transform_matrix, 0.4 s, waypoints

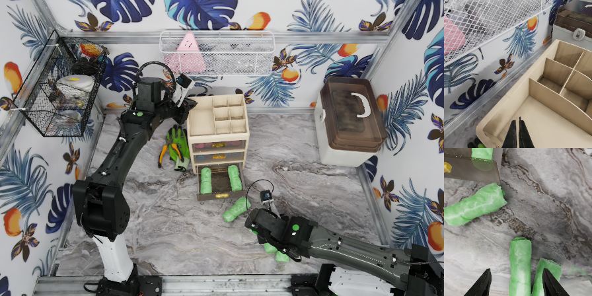R 182 -130 109, 51 5 -86, 19 -98 6, 53. L 530 113 295, 63 -64 -44, -73 -68 -4, 5. Camera -86 26 944, 56 -1 -83, -1 -100 1
right matrix: 0.836 0.191 0.514 0.182 0.193 -0.980 0.051 -0.130 0.513 0.057 -0.856 0.109; gripper: 0.053
left matrix: 0.275 -0.728 0.628 0.530 -0.345 -0.685 -0.642 0.113 0.897 -0.040 -0.439 0.295; gripper: 0.005

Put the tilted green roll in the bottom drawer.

right matrix: 0.859 0.181 0.479 0.150 0.171 -0.983 0.065 -0.145 0.483 0.026 -0.875 0.099
left matrix: 0.355 -0.724 0.592 0.526 -0.355 -0.690 -0.630 0.115 0.865 0.013 -0.502 0.269
